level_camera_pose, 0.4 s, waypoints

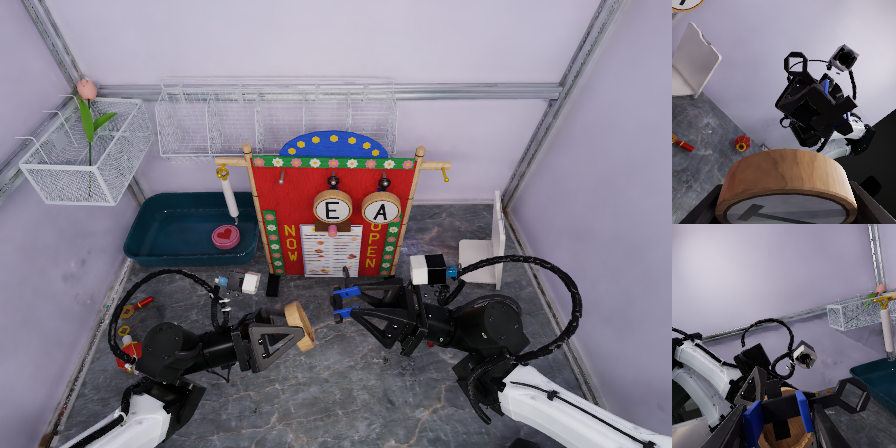R 41 467 262, -95 -28 13, 6 26 96, 40. L -52 536 255, 97 -15 21, 3 -75 -66, 78. Camera 817, 1 75 67, 100 -2 0
R510617316405472513506526596040 L487634314597485521503425434078

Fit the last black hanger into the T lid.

R504620314404473512504527596025 L488626311596476512497446416064
